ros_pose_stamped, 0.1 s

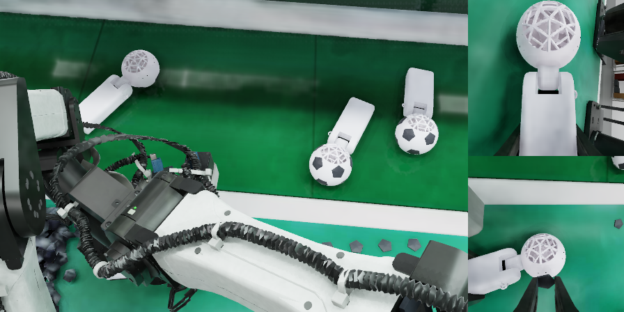R 208 51 92, 36 -15 -92, -3 -99 16, 17. L 202 138 40, -43 -65 -62, -68 -22 70, 44. Camera -20 -5 709, 52 5 -85, 10 -100 0
right_pose: {position: {x: 0.2082, y: 0.0513, z: 0.0916}, orientation: {x: 0.979, y: 0.002, z: 0.186, w: 0.079}}
right_gripper: {position: 0.0172}
left_pose: {position: {x: 0.2024, y: 0.1385, z: 0.0403}, orientation: {x: 0.782, y: -0.448, z: -0.028, w: 0.433}}
left_gripper: {position: 0.0438}

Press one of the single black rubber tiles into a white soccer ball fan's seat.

right_pose: {position: {x: 0.2082, y: 0.0532, z: 0.0792}, orientation: {x: 0.980, y: 0.013, z: 0.178, w: 0.086}}
right_gripper: {position: 0.0000}
left_gripper: {position: 0.0000}
